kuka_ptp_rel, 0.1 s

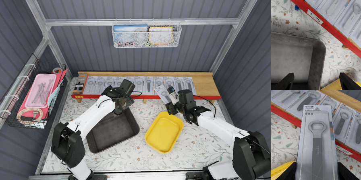R joints 21 83 51 -10 2 -11, 386 -164 149, 70 23 -67, 44 -89 15, 67. L joints -33 98 86 -58 -16 -65, 355 126 178, 43 2 -90, 53 -81 23, 83. Camera -107 54 902, 62 -1 -78, -2 -100 -1

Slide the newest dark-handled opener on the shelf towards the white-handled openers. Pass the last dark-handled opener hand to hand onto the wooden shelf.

R: PTP_REL {A1 -2.11, A2 0.34, A3 0.49, A4 -0.34, A5 -0.59, A6 -0.06}
R: GRIP(54.2)
L: PTP_REL {A1 -0.08, A2 -1.39, A3 -1.94, A4 1.10, A5 -0.69, A6 1.38}
L: GRIP(84.0)
